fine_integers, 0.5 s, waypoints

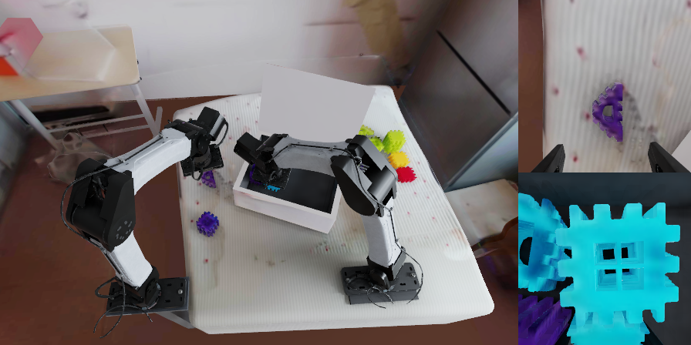R 320 -53 32, 31 -14 -94, -39 -92 1, 48. L 339 159 97, 32 8 -94, 21 -98 -1, 68. Camera -172 22 865, 53 -3 -85, -7 -100 -1
31956,-5252,3245,29644,-5922,5232,4792,33915,15935,9690,-30381,-3239,-5121,6766

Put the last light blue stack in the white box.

31843,-5363,3136,29651,-5871,5246,6292,35386,15576,7122,-30431,-3178,-5058,6780
